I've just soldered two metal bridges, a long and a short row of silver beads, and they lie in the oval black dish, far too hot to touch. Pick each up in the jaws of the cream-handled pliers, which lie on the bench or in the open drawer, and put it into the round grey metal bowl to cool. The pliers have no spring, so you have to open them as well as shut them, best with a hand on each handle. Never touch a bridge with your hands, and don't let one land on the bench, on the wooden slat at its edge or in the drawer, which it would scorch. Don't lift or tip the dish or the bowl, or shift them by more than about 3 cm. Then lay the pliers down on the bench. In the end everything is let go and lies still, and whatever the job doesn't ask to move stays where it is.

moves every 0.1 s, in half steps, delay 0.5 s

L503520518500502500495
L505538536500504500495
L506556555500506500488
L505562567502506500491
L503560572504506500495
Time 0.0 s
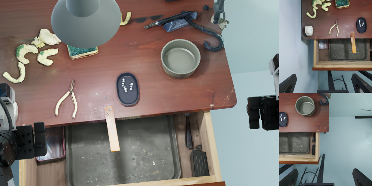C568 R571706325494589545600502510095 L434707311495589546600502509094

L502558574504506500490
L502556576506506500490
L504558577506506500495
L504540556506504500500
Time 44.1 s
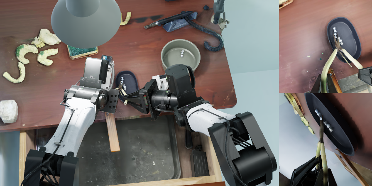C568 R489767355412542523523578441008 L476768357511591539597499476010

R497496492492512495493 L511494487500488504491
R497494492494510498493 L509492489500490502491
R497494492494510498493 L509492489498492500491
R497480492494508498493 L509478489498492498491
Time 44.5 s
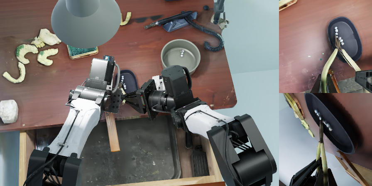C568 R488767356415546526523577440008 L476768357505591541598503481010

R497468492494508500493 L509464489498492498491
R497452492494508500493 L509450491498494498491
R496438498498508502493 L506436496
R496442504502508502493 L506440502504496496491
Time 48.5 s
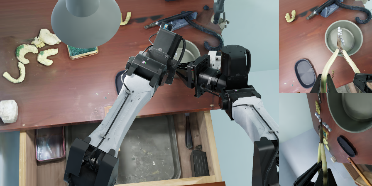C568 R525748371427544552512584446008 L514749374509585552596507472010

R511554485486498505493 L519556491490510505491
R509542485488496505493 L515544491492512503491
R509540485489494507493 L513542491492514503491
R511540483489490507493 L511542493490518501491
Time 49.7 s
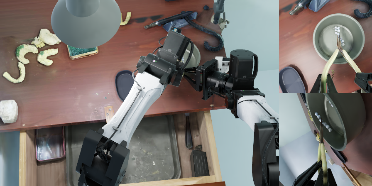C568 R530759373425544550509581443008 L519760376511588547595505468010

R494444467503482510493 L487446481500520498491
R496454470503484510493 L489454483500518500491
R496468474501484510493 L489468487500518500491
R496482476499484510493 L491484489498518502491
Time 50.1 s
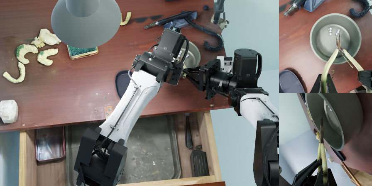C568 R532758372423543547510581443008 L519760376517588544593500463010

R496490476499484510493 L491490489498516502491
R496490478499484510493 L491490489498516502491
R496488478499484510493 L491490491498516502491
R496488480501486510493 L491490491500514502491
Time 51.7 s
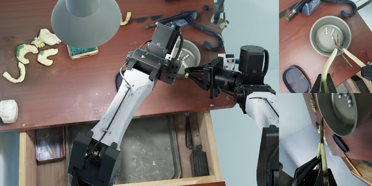C568 R532751369419540543510582444008 L518753374523588542590498456010

R496502496 L498504502
R496502496 L498504502
R496502496 L498502502
R496502496 L498502502
R496502496 L498502502
R496500498 L498502504
R496500498 L500502504
L500502504
R498500498502498500527 L500502504
R498500498502498500527 L500502504
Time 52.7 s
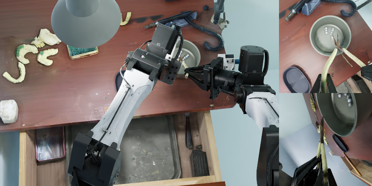C568 R532751369419539543510582444008 L518753374523588542589499455010

R502502502500502498520 L500502504
R519510517499512492500 L498502502
R526512522497518490500 L498504500
R526512522497518490500 L498504498
R541504511497516490500 L498504498
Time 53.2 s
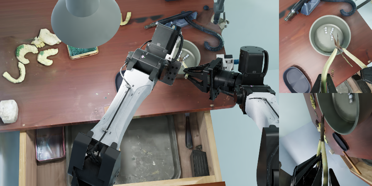C568 R529750366414536537511583446033 L518753374523588543588500453010

R554494500497514492500 L498504498
R568478481499508490500 L494506496502490500491
R569470465501502486500 L491508491506482500491
R558466454504492476500 L485508485512472501491
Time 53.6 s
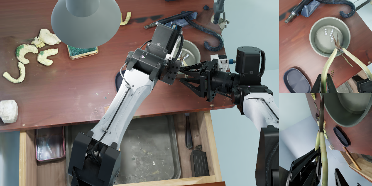C568 R528750366414535536511584446033 L519753374523587543588500453010

R546462451506486468500 L487486487522464498491
R536460451509480463500 L488462497533458494491
R530464444509480457500 L487452507539454493491
R532472442508480452500 L483456511541450493491
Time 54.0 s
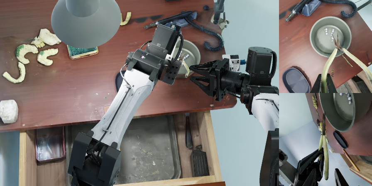C568 R537748366418538542511583446033 L518755373522588543590499456010

R535474440506480448500 L479468506538448495491
R536474443506482448500 L476474502536446497491
R538476443506482448500 L474474502536446497491
R534480446503484454500 L472472500538446497491
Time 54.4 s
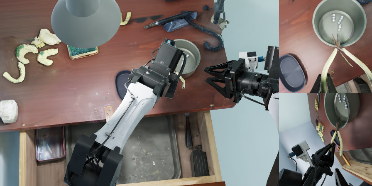C568 R545740361421545541524585452033 L515761367512588547595503470010

R532484454503486460500 L468470498538446499491
R523494468498490472500 L464472495536444499491
R518502477495494482500 L464474495536444499491
R513504485495498488500 L466488495532450500491
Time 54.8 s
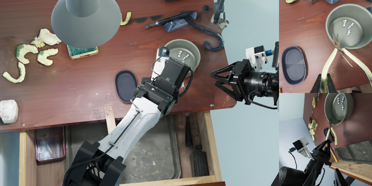C568 R548734354428559538546580462033 L514762365499581559600506492010

R511504491495500492500 L466508493528456502491
R509502493497500492500 L468538496520466503491
R506500494496502494500 L472566498514476505491
R506500496 L478584500510484507491
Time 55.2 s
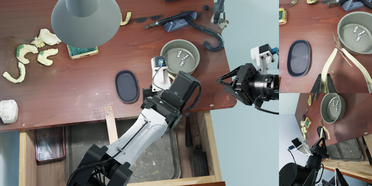C568 R551730349436568536560573469033 L511763362485572567599506516010

R504498498 L482590501505490508491
L488570501506492506491
L490550505506494504491
L492532505506494504491
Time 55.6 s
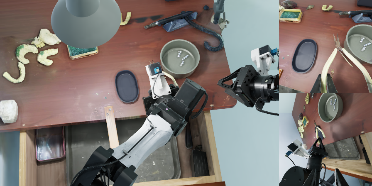C568 R552731348438571534563571469033 L509764361473564572594500535010

L490526503506496506491
L488524499503496508491
L484522497501496510491
L484520497501496510519
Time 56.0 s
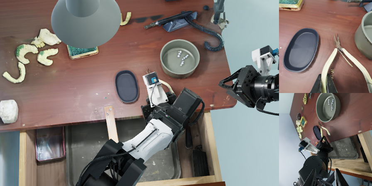C568 R553731348439572534564570468033 L508776361471564571593501537010

L484518495499496510519
L484520495499496512516
L483522491497496512500
L485522491495498510500
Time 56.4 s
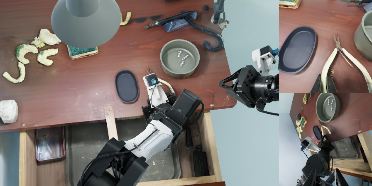C568 R553731348439572534564570468033 L509777362472563572593498537010

L489520491495498508500
L495500490498500506500
L501482488
L506456478
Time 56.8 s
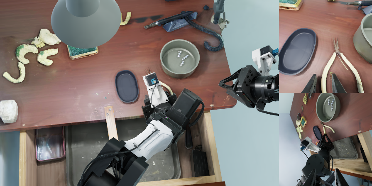C568 R553731348439572534564570468033 L508777362471561573592498538028

L510432471
L513414467
L512402471
L510406477504498494500
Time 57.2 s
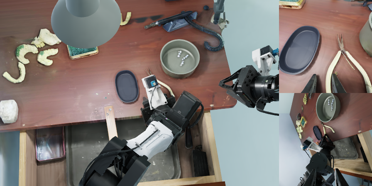C568 R553731348439572534564570468033 L507779361468561572592502539028

L507418483502498494500
L505434490502498494500
L505438492504498494500
L505438492504498494500
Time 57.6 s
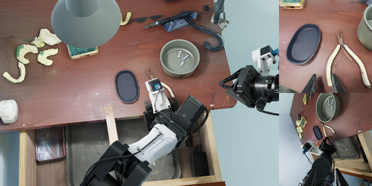C568 R553731348439572534564570467033 L509774356467562571592505538028

L506436494504498494500
L508432495507498492500
L508432497507498492500
L508432495507500492500
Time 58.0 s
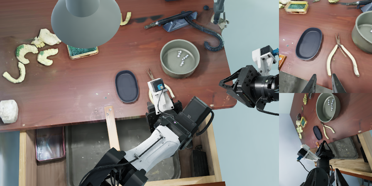C568 R553731348439572534564570468033 L509769353467562571592506538028

L508436497507500492500
L506442498507500492500
L504446502507498492500
L504450504507498492500
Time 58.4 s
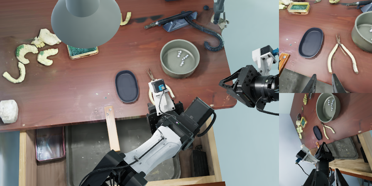C568 R553731348439572534564570468033 L510767352466562570592507539028

L506450504507500492500
L506450504507500492500
L504456504507500492500
L504470504504500494500
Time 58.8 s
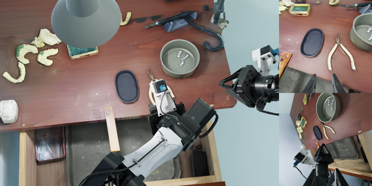C568 R553731348439572534564570468033 L510765351466562570592507539028

L502490502
L500506500
L498510498
L500510500
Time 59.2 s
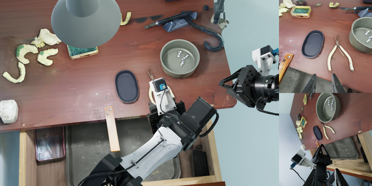C568 R553731348439572534564570468033 L511761351467562571592505539028

L500510500
L500510500
L500510500
L500508500
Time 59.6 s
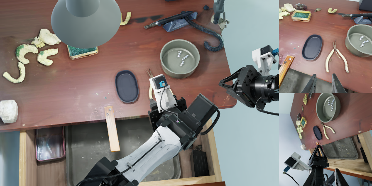C568 R553731348439572534564570468033 L511757351468561572592502539028

L500508500
L500508500
L500508500
L500508500
L500508500
L502508498
L502508498
L500506500
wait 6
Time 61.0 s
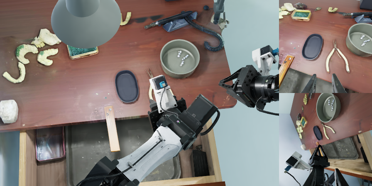C568 R553731348439572534564570468033 L511758351468561572592503539028

hold
hold
hold
hold
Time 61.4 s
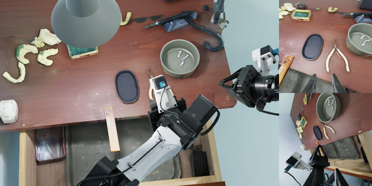C568 R553731348439572534564570468033 L511758351468561572592503539028

hold
hold
hold
hold
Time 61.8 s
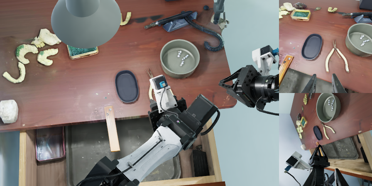C568 R553731348439572534564570468033 L511758351468561572592502539028

done
